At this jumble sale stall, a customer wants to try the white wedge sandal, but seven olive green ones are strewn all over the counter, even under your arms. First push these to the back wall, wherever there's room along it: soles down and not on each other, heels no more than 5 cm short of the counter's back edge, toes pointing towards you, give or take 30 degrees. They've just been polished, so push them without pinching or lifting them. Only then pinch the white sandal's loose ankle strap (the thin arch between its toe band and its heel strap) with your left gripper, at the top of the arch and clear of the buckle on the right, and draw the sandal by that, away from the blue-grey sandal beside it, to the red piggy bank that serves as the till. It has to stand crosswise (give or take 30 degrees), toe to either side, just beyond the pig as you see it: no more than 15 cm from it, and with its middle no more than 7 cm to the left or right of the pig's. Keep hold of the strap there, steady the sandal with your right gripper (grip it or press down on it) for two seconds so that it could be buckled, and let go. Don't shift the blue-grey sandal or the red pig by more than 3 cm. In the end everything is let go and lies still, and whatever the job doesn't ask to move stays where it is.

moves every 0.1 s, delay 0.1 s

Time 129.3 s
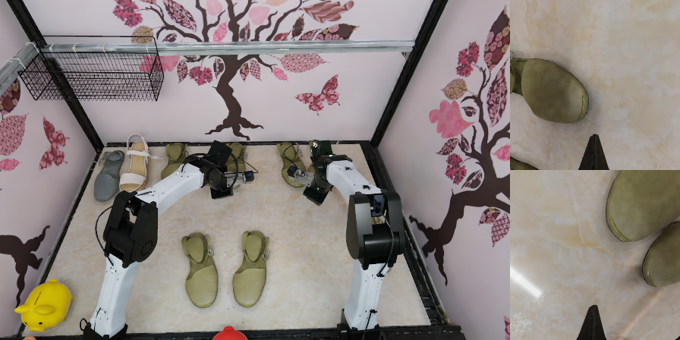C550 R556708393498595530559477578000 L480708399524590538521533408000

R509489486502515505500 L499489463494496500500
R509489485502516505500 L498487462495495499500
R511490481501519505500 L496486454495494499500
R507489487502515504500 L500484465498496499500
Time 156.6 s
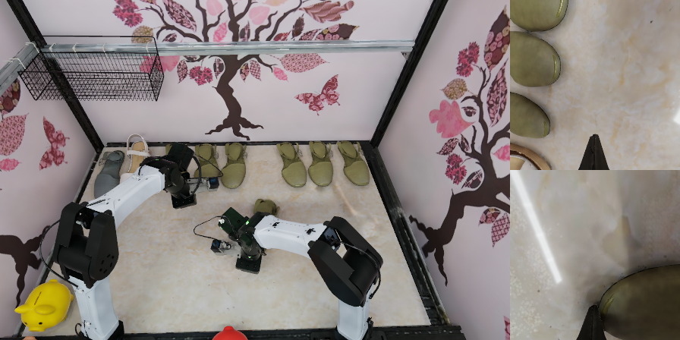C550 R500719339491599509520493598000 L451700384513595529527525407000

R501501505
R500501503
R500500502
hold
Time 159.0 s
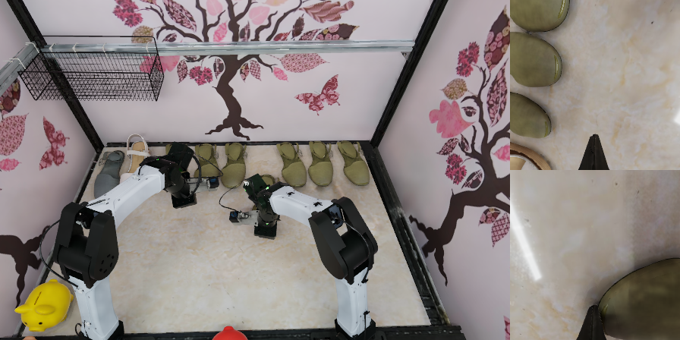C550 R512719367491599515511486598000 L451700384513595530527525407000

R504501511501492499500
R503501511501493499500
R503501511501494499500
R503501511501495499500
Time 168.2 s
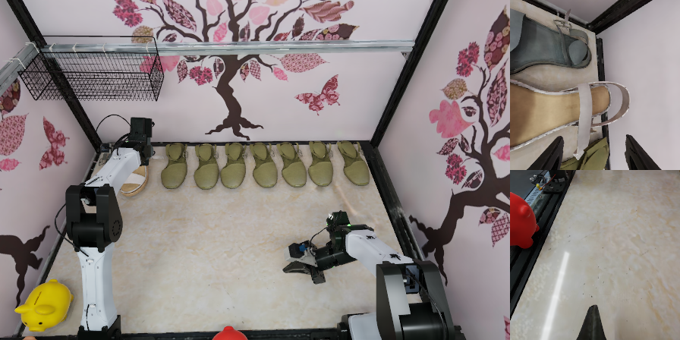C550 R526702326415553492492501600000 L398691432451561562504430572059

L492513498498497502500
L492512498498497502500
L492512498498497502500
L492513498498497502500
L492513499498497502500
L486517503498497502500
L482521507498497502500
L482521507498497502500
L483523508498498502500
L486521508497499502500
L488519509
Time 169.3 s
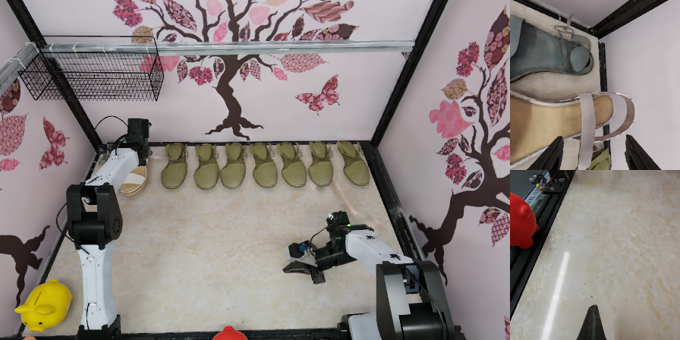C550 R526702326415553492492501600000 L394694434449561561503430572059

L489518508
L490520505
L491520506
L492521506
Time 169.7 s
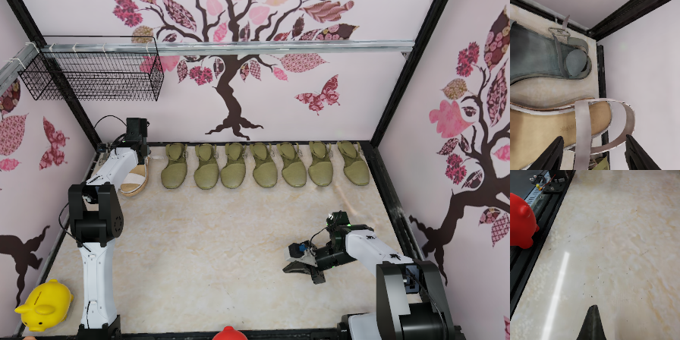C550 R526702326415553492492501600000 L391695436448560561503430571059

L492521506
L493520504
L494518502
L495517501
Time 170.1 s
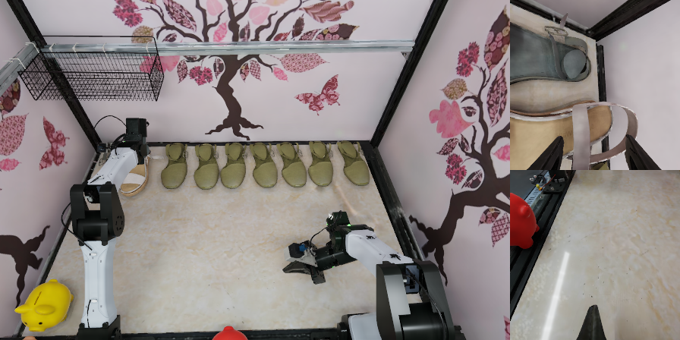C550 R526702326415553492492501600000 L390697438448560561503430571059

L496516500
L496516500
L496516500
L496516500
L496516500
L496514500
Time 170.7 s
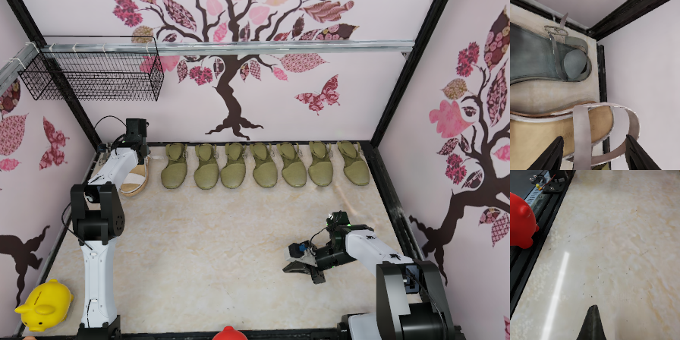C550 R525702326415553492492501600000 L390698438448560561503431572059

L497509500
L498503500
L498502500
L498502500
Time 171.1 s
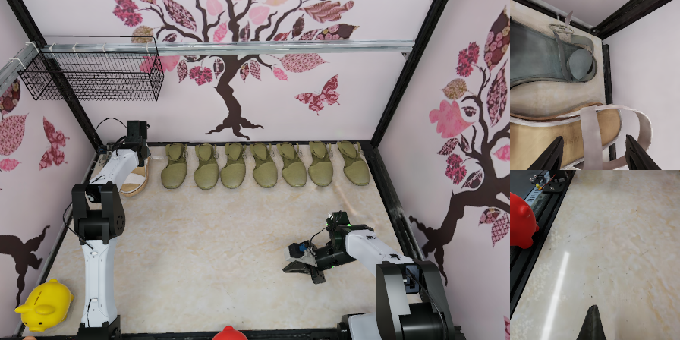C550 R525702326415553492492501600000 L389700438448561560504432573059

L499502500
L498502500
L499502500
L499502500
L499502500
L499502500
L499502500
L499502500
L499503500500500500460
L499504499500501500460
L499504499500501500461
L499504499500500500481
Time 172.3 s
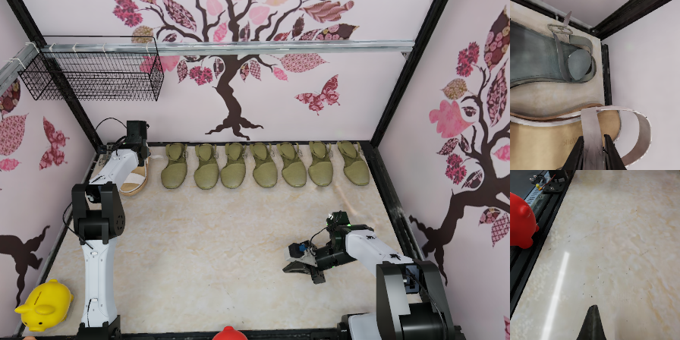C550 R525702326415553492492501600000 L389700438448561560504432573019

L500503499500500500484
L500503498500500500484
L500503499500500500484
L500503498
L500503498
L500503498
L500503498
L500503498
L500503498
L500503498
L501502498
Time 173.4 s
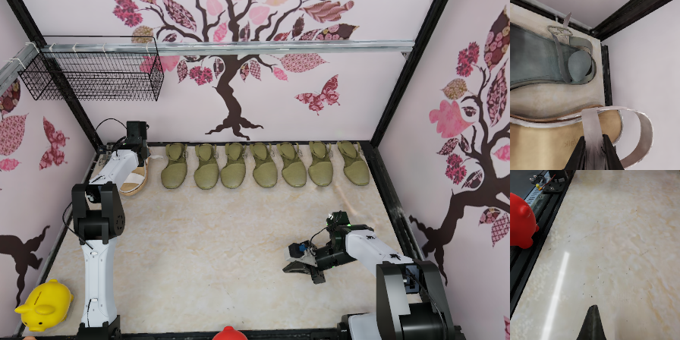C550 R525702326415553492492501600000 L389701438447560560505432573017

L502502499
L502502499
L502502499
L502502499
R500500500500500500540 L502500490500501499490
R500500500500500500540 L501499480500502500490
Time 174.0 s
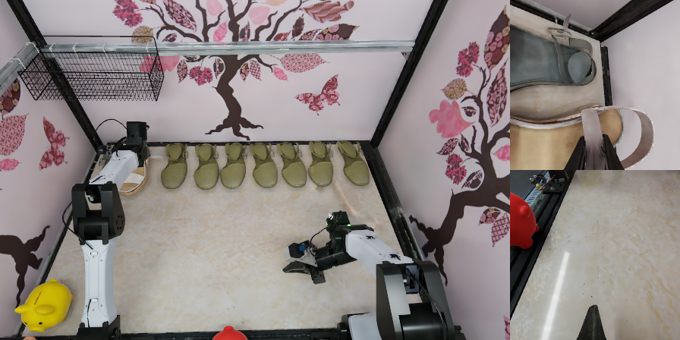C550 R525702326415553492492501600006 L389701438447560560505431572017

R500500500500500500540 L502498466499503500490
R500500500500500500540 L500498455497503501490
R500500500500500500540 L499499463495502501490
R500500500500500500531 L498499462495503501490
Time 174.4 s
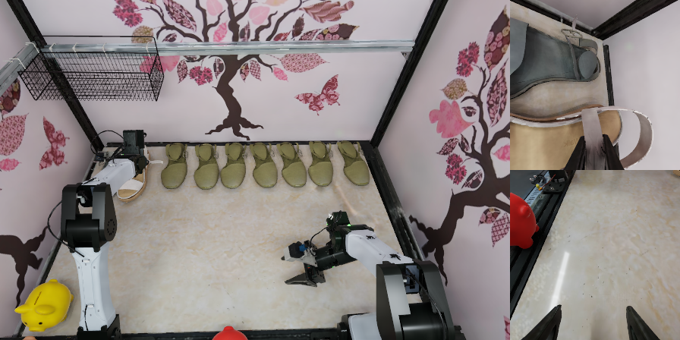C550 R525702326415553492492501600072 L390700430450558564507429570017

R500500500500500500514 L498498461496503502490
R500500500500500500506 L498499458495503501490
L497499455495504501490
L497498456496505502490
